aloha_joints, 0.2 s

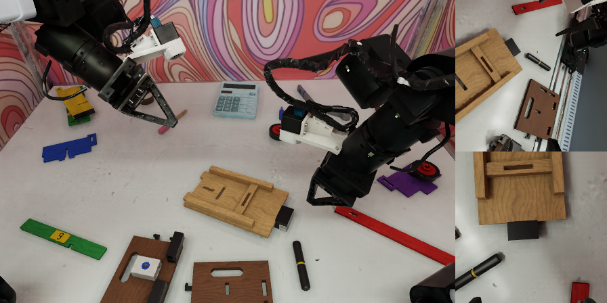R joints 26 60 49 -57 -12 -31, 191 -175 127, 23 33 -91, 85 -53 2, 65. L joints -23 94 87 -75 51 31, 237 66 229, -22 -75 -62, -76 -26 59, 24. Camera -127 -34 495, 74 2 -68, 0 -100 -3
[-0.395, 1.632, 1.519, -1.314, 0.887, 0.546, 0.25, 0.449, 1.053, 0.856, -0.999, -0.203, -0.538, 0.68]

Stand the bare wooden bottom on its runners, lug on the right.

[-0.391, 1.668, 1.532, -1.358, 0.961, 0.629, 0.25, 0.458, 1.032, 0.806, -0.984, -0.232, -0.593, 0.69]
